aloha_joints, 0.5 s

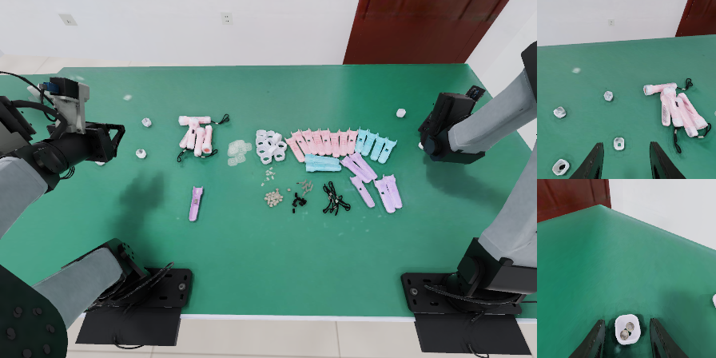R joints -6 122 43 51 36 17, 442 -454 16, 66 -65 -38, -70 -71 1, 41. L joints 36 57 26 -4 38 23, 292 398 146, 88 -11 -45, -12 -99 0, 42. Camera -68 43 522, 53 3 -85, 2 -100 -2
[0.635, 0.997, 0.458, -0.069, 0.662, 0.401, 0.46, -0.106, 2.128, 0.759, 0.887, 0.622, 0.289, 0.45]

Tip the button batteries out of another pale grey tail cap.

[0.635, 0.997, 0.458, -0.069, 0.662, 0.401, 0.47, -0.108, 2.128, 0.768, 0.885, 0.621, 0.284, 0.31]
